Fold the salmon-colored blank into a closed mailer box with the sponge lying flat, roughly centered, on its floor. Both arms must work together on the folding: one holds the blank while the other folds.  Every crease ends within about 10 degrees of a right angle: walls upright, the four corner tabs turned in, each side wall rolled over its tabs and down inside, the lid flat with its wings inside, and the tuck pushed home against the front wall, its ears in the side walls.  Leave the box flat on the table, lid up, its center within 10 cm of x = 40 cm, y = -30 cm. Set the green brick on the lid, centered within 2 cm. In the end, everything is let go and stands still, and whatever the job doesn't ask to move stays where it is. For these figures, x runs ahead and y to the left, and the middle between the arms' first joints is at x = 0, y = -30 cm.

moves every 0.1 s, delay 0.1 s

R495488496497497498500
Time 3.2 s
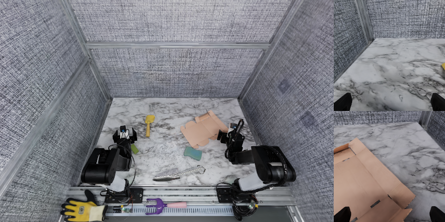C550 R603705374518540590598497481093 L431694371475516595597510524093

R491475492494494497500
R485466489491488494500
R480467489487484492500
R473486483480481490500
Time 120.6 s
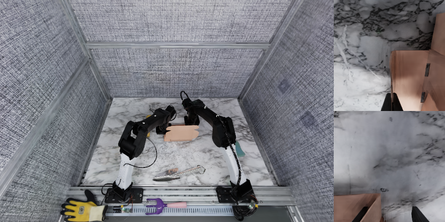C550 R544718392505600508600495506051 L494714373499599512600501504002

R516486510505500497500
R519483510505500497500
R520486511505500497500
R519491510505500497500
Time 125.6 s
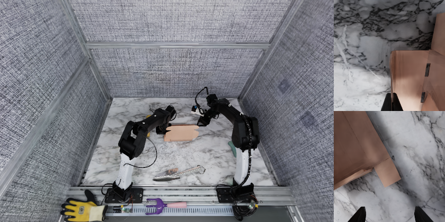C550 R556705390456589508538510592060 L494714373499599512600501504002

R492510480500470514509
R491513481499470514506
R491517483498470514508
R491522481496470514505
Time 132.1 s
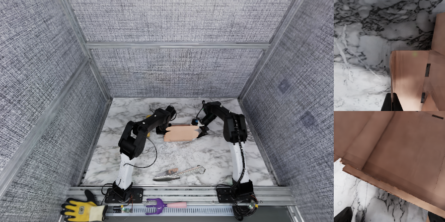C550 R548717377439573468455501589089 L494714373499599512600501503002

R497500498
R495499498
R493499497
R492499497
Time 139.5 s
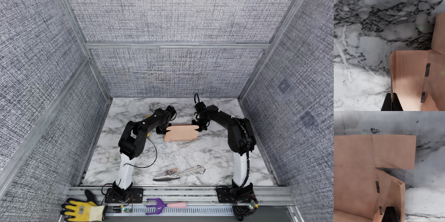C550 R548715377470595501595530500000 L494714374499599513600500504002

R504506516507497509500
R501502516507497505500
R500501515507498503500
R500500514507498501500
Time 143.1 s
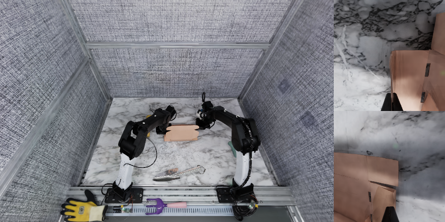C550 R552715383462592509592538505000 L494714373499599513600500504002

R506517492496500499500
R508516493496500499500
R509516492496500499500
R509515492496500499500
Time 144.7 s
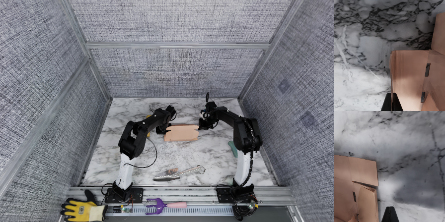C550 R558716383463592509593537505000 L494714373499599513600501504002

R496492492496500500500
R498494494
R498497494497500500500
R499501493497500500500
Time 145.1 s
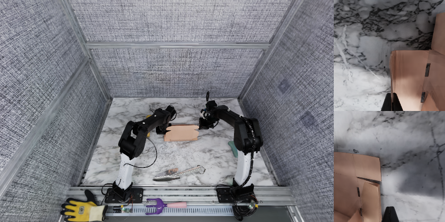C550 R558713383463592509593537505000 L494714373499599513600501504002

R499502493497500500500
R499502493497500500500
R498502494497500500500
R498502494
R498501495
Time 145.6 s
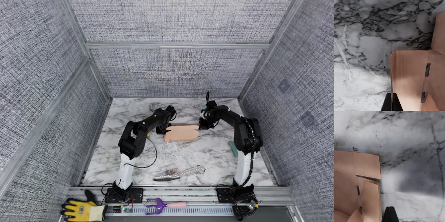C550 R558714383463593508593537504000 L494714373499599513600501504002

R498501496
R499501498
hold
hold
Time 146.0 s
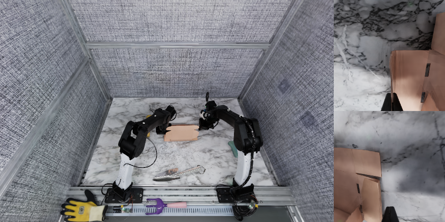C550 R558714382463593506593537504000 L494714373499599512600501504002

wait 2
R494501499
R489501499
R486502499
R487503500
R490504502
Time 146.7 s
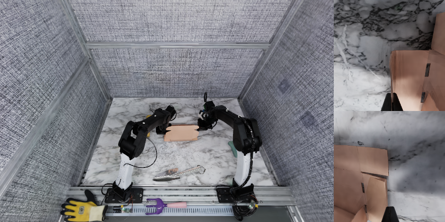C550 R554714380463593505593537505000 L494714373499599512600501504002

R492505504
R494506504
R496508504
R498510504
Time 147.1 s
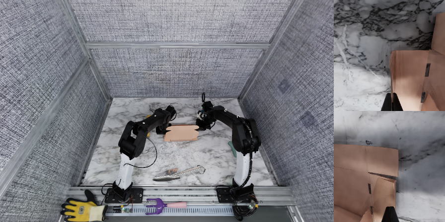C550 R552714381462592506593537504000 L494714373499599512600501504002

R500510504
R500511503
R500511501
R501511501
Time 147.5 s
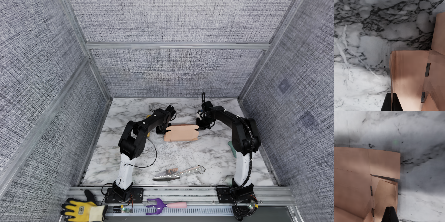C550 R552713381462592507592538504000 L494714373499599512600501504002

R501512500
R501511500
R501511499
R501510499
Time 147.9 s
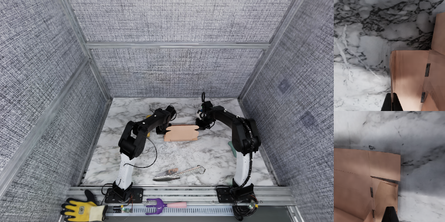C550 R551714382462592508592538505000 L494714373499599512600501504002

R501509499
R501507499
R501504499
hold
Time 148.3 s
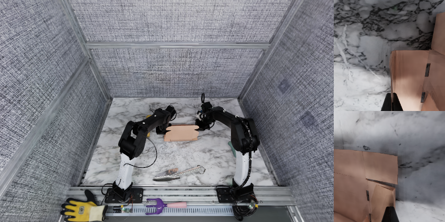C550 R552716382462592506593537504000 L494714373499599512600501504002

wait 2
R500502500
R499505500
R499506500
R500507499
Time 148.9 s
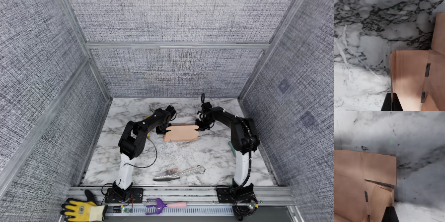C550 R552717382463593507593537504000 L494714373499599512600501504002

R500505500
R500504500
R500504500
R500504500
R500503500
R500503500
R500503500
R500503500
R500503500
R500503500
R500503500
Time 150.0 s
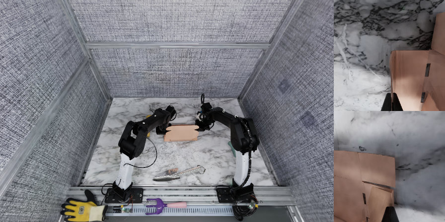C550 R552717382463593507593537504000 L494714373499599512600501504002

R500503500
R500503499
R500502500
R500503499
R501503500
R501502500
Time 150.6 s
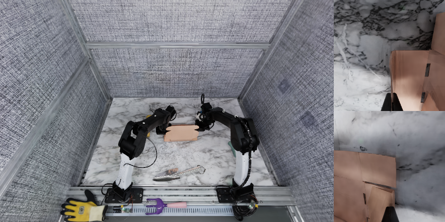C550 R551717382462592507593538504000 L494714373499599512600501504002

R501502499
R502504500
R503505500
R505506500
R507506500
R507506500
R506505499
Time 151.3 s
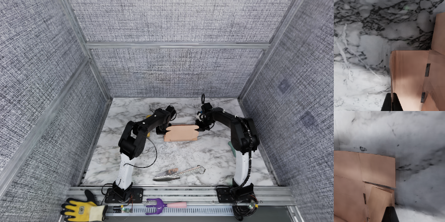C550 R551718382460592507592539504000 L494714373499599512600501504002

R506505499
R506505499
R506505499
R506505499
R506505499
R506505499
R506505499
R506505499
R506505499
R506505499
R506505499
R506505499
R506505499
R508506499
R510506499
R511506499
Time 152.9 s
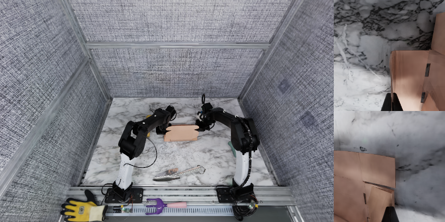C550 R551718382460591507591540504000 L494714373499599512600501504002

R512507499
R511507499500499497500
R510506498500500496500
R510507498500500496500
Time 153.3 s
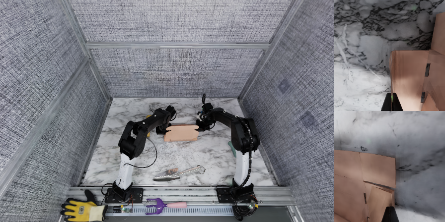C550 R551718382458591507591542504000 L494714373499599512600501504002

R510507498500500496500
R510506498499500495500
R510507498499500495500
R510506498499500495500
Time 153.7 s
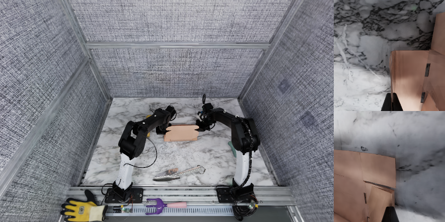C550 R552718382458590507591542505000 L494714373499599512600501504002

R510506499499500495500
R510506498499500495500
R510506498499500495500
R510506499499500495500
R510506499499500495500
R510506498499500495500
R510507498499500495500
R510506499499500495500
R513507499499500495500
R515507499499500495500
R517507499499500495500
R518507499499500495500
R518507499499500495500
R518507499499501495500
R518507498499501494500
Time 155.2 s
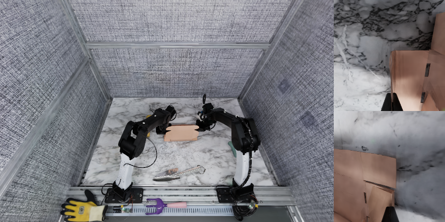C550 R552718382457590507590543506000 L494714373499599512600501504002

R517507498499501494500
R518507499499501494500
R518507498499501494500
R518507498499501493500
R518507499499501493500
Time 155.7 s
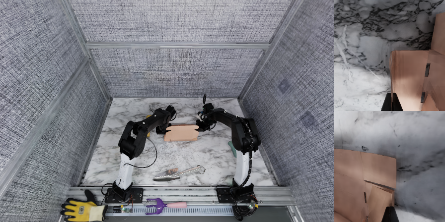C550 R552718382456590507590544506000 L494714373499599513600501504002

R518507499499501493500
R518507499499501493500
R518507498499501493500
R518507498499501493500
R518507498499501493500
R518507498499501493500
R518507499499501493500
R520507499499501493500
R523508499499501493500
R525507499498501493500
R527506499498502493500
R526505499498502492500
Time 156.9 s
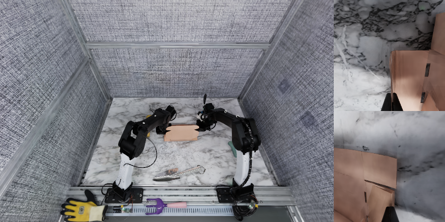C550 R553718382456590507590543507000 L494714374499599513600500504002

R522502498498502493500
R513497496498500495500
R510496495498500495500
R511496495498500495500
R511496495498500495500
R511496495498500495500
R511496495498500495500
R510496495498500495500
R510496496498500495500
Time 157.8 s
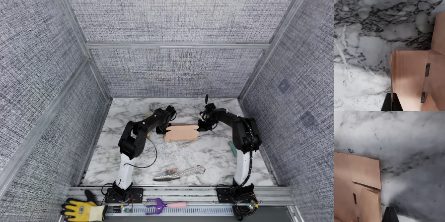C550 R556719382459591507591541505000 L494714374499599513600500504002

R508496496499500496500
R506496498
R503496499
R500496500
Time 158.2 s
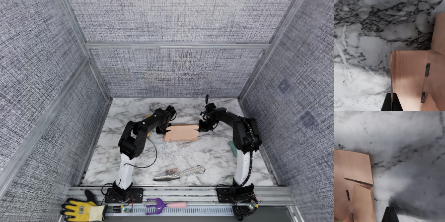C550 R558719381463593505593537504000 L494714374499599513600500504002

R499496501
R497496502
R497496502
R497496502
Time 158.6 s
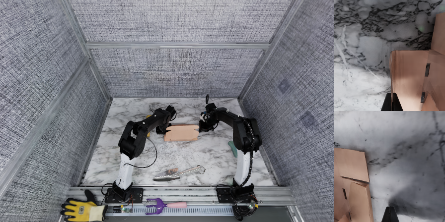C550 R559719381464593505593536504000 L494714374499599513600500504002

R497496502
R497497502
R497497502
R497497502
R496493499499500495516
R495490497498499488516
R493490493496499480529
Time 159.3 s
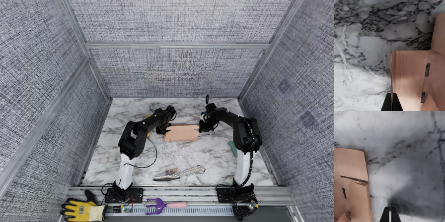C550 R560718381467594505594533504015 L494714373499599512600500504002

R489494490493499476517
R488499486491500474523
R491506483489501473515
R499514483489503478508
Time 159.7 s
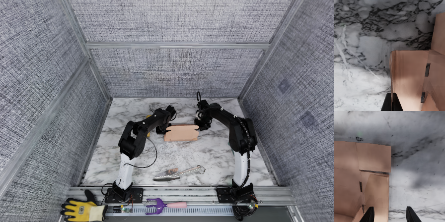C550 R553712379487599502599513508045 L494714373499599512600500504002

R501516486490504485500
R500514491493504491500
R495511496495503494500
R494510499497502496500
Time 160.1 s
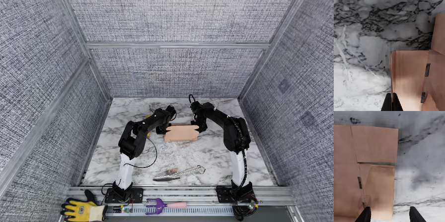C550 R552713376497600497600503506045 L494714373499599512600500504002

R492511499497502496500
R490511498497501497500
R489511498497501497500
R489511498497501497500
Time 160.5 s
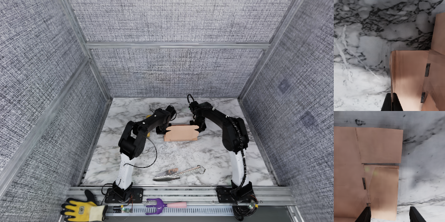C550 R549713376498600497600503506045 L494714373499599512600500504002

R492511498497501497500
R495512499497501497500
R498512499497501497500
R499512499497501497500
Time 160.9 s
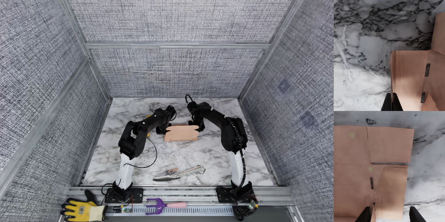C550 R548713376498600497600502506045 L494714373499599512600500504002

R499511499497501497500
R499511499497501497500
R499510499497501498500
R499506498
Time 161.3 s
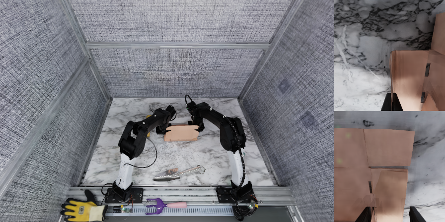C550 R548716376499600495600501505045 L494714373499599512600501504002

R499502498
hold
hold
hold
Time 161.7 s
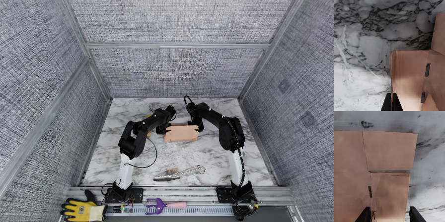C550 R547716376500600495600500504045 L494714373499599512600501504002

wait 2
R498501499500500494500
R497502499500500489500
R497504499500500490500
R501506499501500493500
R507503501501501496500
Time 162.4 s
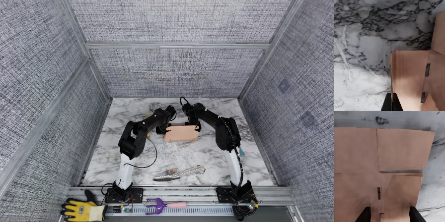C550 R544717375507600494600493507045 L494714373499599512600501504002

R507501503502502497500
R506501503
R506501503
R506501503
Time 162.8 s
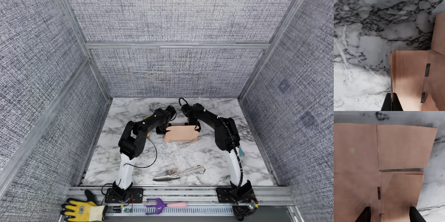C550 R545717375509599494599491506045 L494714373499599512600501504002

R506501504
R504501503
R503501502
R502501501
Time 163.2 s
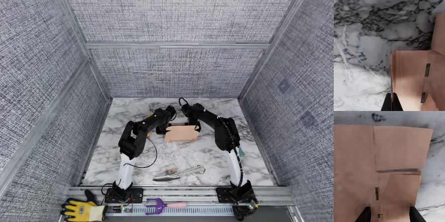C550 R545717375510599495599490506045 L494714373499599512600501504002

R502501501
hold
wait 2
R501501500500500501505
R501501500500500501505
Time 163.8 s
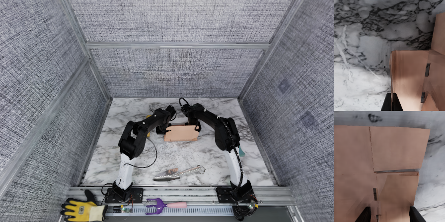C550 R546717375510599495599490505047 L494714373499599512600501504002

hold
hold
hold
hold
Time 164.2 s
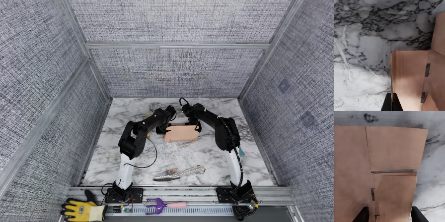C550 R546718375510599495599490505050 L494714373499599512600501504002

hold
hold
R499503500
R499505500500500503500
R499508500
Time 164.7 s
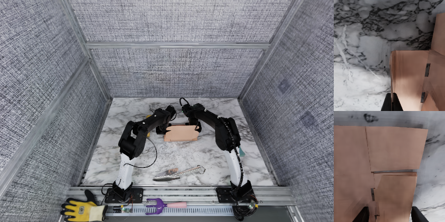C550 R546718375509599495599491505050 L494714373499599512600501504002

R499511500
R499510500
R499510500
R499509500
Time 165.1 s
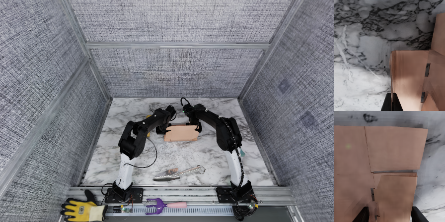C550 R546718375507600496600493504050 L494714373499599512600501504002

R499510500
R499510500
R499509500
R499509500
R499509500
R499509500
R499509500
R499509500
R499509500
R499509500
R499509500
R499509500
R499508500499499494500
R499505500499499489500
R499505500499499489500
R501506501500500490500
R501507501500500493490
